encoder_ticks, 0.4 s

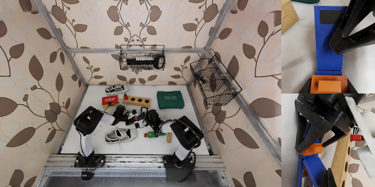R joints 34 97 31 34 -11 -84, 321 -44 68, 58 63 -51, 50 21 84, 0. L joints -31 115 47 23 34 29, 322 2 16, 21 -78 -58, -96 -27 0, 45. Camera -123 -57 912, 63 1 -77, 1 -100 -1
2436,3153,2404,2437,1923,1087,0,1694,3359,2585,2309,2435,2383,45

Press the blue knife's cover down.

2335,3194,2372,2492,1838,1011,0,1694,3359,2585,2309,2434,2384,0
